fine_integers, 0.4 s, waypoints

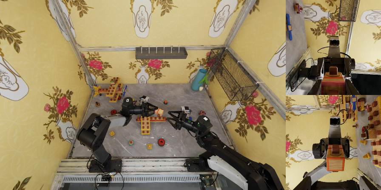R 229 -96 242, 51 86 -2, -5 0 -100, 63. L 278 -16 238, 0 -100 -1, 6 -1 100, 30. Camera -141 58 882, 65 1 -76, 0 -100 -2
22885,-9598,24169,-15401,4526,-3796,6324,27844,-1598,23793,15780,461,-450,3044

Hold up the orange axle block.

22772,-9525,24226,-15430,4403,-3682,6374,27828,-1603,23813,15777,448,-459,0
